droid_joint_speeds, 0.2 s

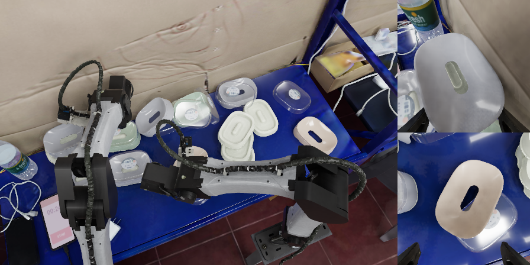R joints 55 93 63 -51 24 74, 233 -29 97, 41 -11 -90, -34 -94 -5, 92. L joints -21 132 111 -65 -47 -86, 472 196 102, 31 66 -68, 91 -41 2, 82. Camera -41 45 922, 42 -17 -89, -38 -93 0

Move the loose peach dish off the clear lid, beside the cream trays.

[0.03, 0.06, 0.03, 0.04, -0.01, 0.02, 0.00, 0.00, 0.02, 0.00, 0.01, -0.01, -0.02, 0.19]
